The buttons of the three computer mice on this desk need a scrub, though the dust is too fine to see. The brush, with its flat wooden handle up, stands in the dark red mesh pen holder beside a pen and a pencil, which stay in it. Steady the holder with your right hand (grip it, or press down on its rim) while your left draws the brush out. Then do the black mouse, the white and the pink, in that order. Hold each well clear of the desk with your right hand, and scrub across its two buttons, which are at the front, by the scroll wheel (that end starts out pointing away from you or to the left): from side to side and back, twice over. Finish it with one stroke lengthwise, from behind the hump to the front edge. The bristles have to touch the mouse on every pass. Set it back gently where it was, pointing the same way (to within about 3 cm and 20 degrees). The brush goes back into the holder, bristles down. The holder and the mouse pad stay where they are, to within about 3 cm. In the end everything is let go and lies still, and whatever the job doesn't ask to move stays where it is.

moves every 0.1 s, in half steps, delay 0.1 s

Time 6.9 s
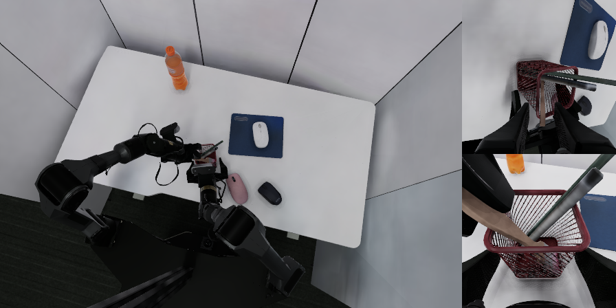C573 R477765323490549587599500511095 L469750322553585506584447514031

hold
hold
hold
R500498500500500500465 L500500500498500499469
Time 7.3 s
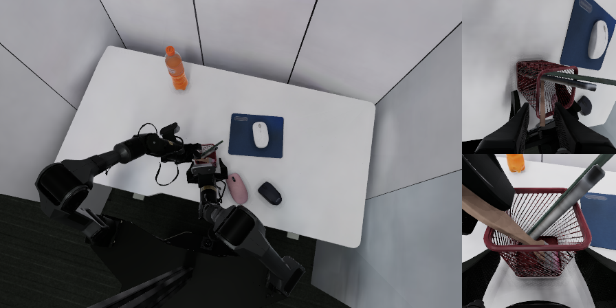C573 R477765322490550586599500512095 L469750322553585506584447514031

R500498500500500500465 L500500500498500499469
R500500500500500500479 L500500500498500499484
R500500500500500500491 L498500499498500499495
R500498500502500501491 L498500499498500499495
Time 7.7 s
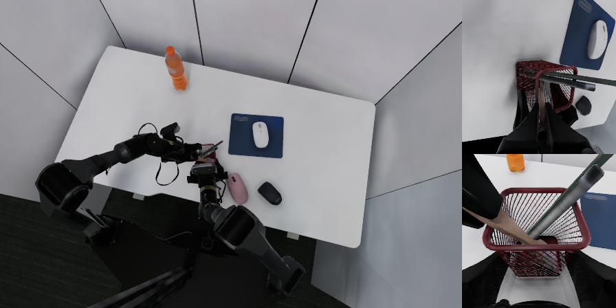C573 R477765322490550586599500512069 L469750322553585506583447514005

R500498500502500501491 L498500499498500499495
L499496497
L497492497
L494480498
L492470498
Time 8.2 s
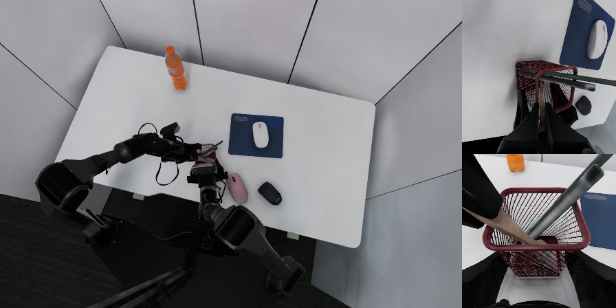C573 R477765322490550586599500512069 L469750322553585506583447514005

L488450498
L482438496
L477422494
L472414495
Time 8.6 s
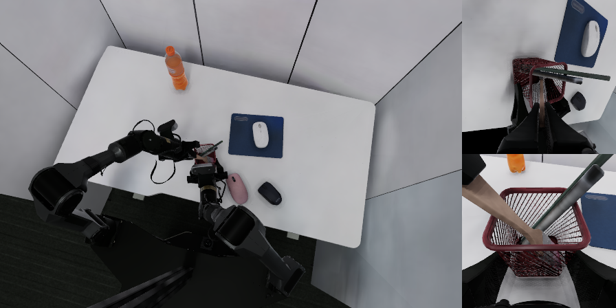C573 R477765323490549586599500512069 L468742321554584505583446514005

L468408496
L465406497
L468414496
L468422496
